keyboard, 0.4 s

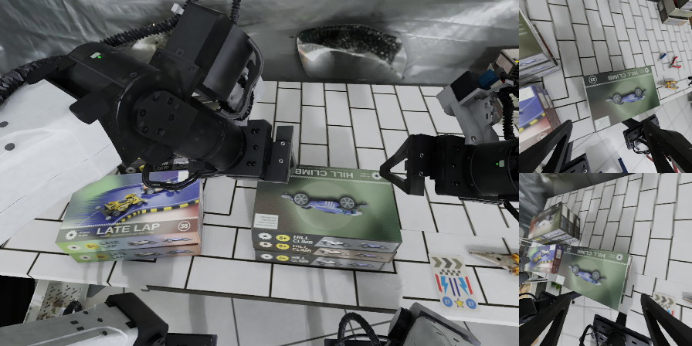R 209 339 280, -36 75 56, 93 34 13, 94. L -5 341 301, 43 81 40, 89 -32 -32, 94. Camera 558, -1 77 64, 100 1 0

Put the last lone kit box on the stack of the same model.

esc
